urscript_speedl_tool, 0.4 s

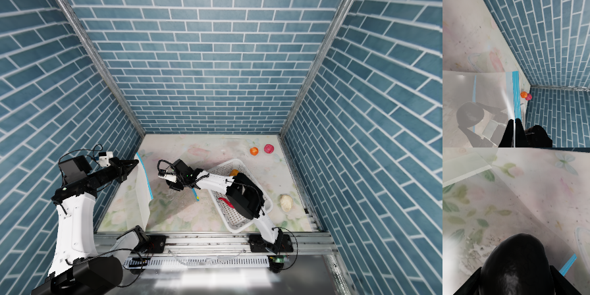R -269 708 344, -70 68 24, 15 -18 97, 64. L -388 516 341, 44 40 80, 37 -90 24, 3. Camera 801, 0 77 64, 100 -1 0

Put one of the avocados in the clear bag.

speedl(in_tool([0.014, 0.001, 0.116, 0.15, 0.10, -0.15]), a=5) # right
rq_move(190) # right
speedl(in_tool([0.000, 0.000, 0.000, 0.00, 0.00, 0.00]), a=5) # left
rq_move(255) # left
